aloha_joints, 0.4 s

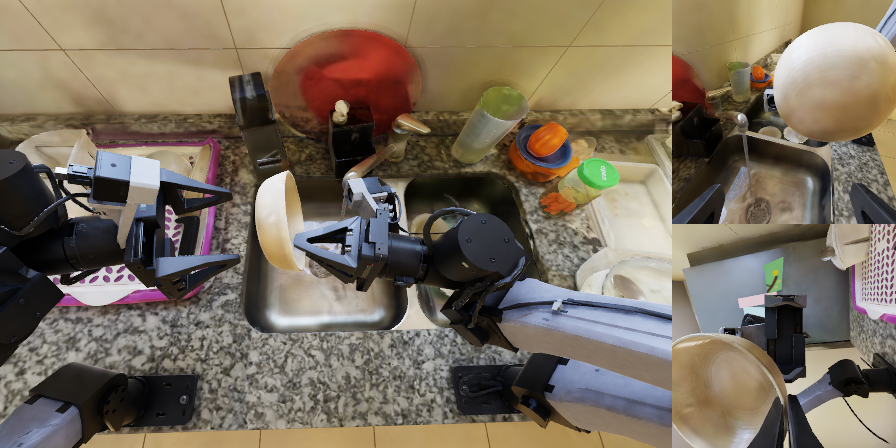R joints 46 79 21 66 -35 102, 180 19 376, 16 98 11, -14 13 -98, 4. L joints -13 48 31 -3 63 14, 199 114 388, 22 -96 -18, -97 -24 10, 89. Camera 51 -11 710, 42 -2 -91, -3 -100 1
[-0.234, 0.842, 0.534, -0.060, 1.091, 0.236, 0.97, 0.795, 1.384, 0.368, 1.150, -0.610, 1.786, 0.05]

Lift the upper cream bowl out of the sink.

[-0.301, 0.826, 0.444, 0.316, 1.145, 0.039, 0.98, 0.792, 1.384, 0.404, 1.233, -0.621, 1.800, 0.00]
